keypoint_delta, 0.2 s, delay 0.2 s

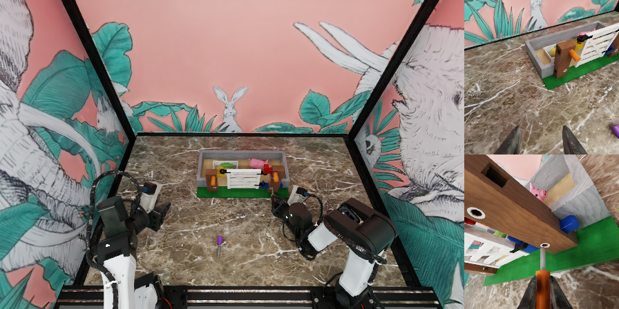R 178 833 455, -34 33 88, 69 72 0, 14. L -228 691 359, 37 48 79, 91 0 -42, 43. Camera 884, 0 77 64, 100 -1 0

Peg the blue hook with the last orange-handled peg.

R499504502509514498490493498 L500500500504500498495500502
